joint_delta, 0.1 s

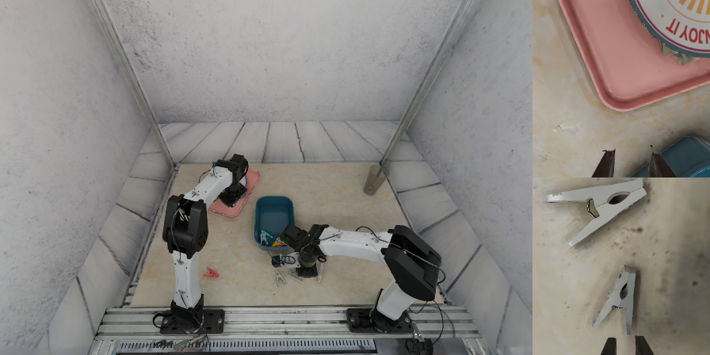R joints 55 96 56 -47 -2 -36, 157 -66 39, -1 6 -100, 100 1 -1, 15. L joints -17 117 99 -64 -8 -65, 410 199 114, 18 8 -98, 74 -67 8, 23. Camera -139 59 879, 67 0 -74, 0 -100 -1

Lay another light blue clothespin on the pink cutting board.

R494441565388504499499 L439485476471481399500
